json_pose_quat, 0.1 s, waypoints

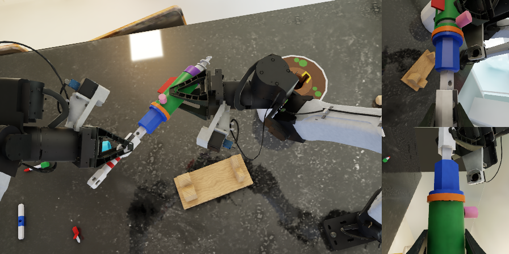R 316 11 279, 22 97 7, -1 -7 100, 40. L 237 125 290, -5 -83 -56, -51 -46 72, 24. Camera 5 8 844, 39 -2 -92, -24 -97 -8
{"right": {"position": [0.316, 0.011, 0.279], "rotation": [0.081, 0.076, 0.679, 0.726], "gripper": 0.040}, "left": {"position": [0.237, 0.125, 0.290], "rotation": [0.456, 0.849, -0.246, 0.105], "gripper": 0.024}}

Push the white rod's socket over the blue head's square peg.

{"right": {"rotation": [0.084, 0.075, 0.679, 0.726], "gripper": 0.000}, "left": {"position": [0.246, 0.114, 0.289], "rotation": [0.460, 0.847, -0.245, 0.105], "gripper": 0.000}}
